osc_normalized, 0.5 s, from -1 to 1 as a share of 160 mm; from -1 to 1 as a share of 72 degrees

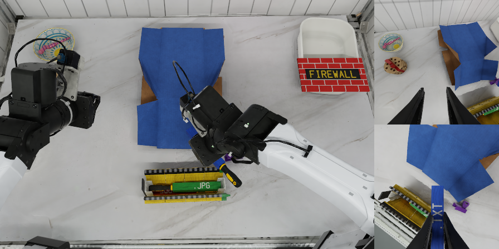R 252 -34 142, 24 26 -93, 59 -80 -7, 19. L 337 226 210, 66 -22 -72, -24 -97 8, 41. Camera -7 6 846, 40 0 -91, -1 -100 0

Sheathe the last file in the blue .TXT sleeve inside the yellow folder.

[-0.352, 0.333, -0.099, 0.050, -0.073, 0.525, 1.00, -0.006, 0.043, -0.001, 0.016, -0.004, 0.013, 0.09]
